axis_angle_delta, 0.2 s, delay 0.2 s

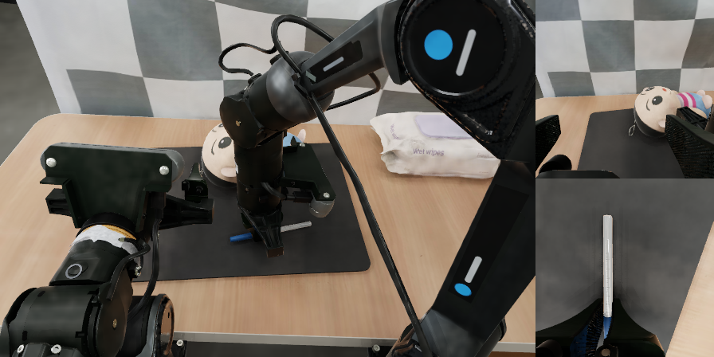R 200 29 17, 5 -1 -100, -96 -29 -5, 7. L 177 160 153, 98 3 -21, 1 -100 -6, 100. Camera -156 11 467, 72 2 -69, 4 -100 1

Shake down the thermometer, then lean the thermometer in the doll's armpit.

right position: 0.0 -0.2 1.9; rotation: -0.18 0.03 0.98 0.6; gripper: 0.0
left position: 0.0 0.0 0.0
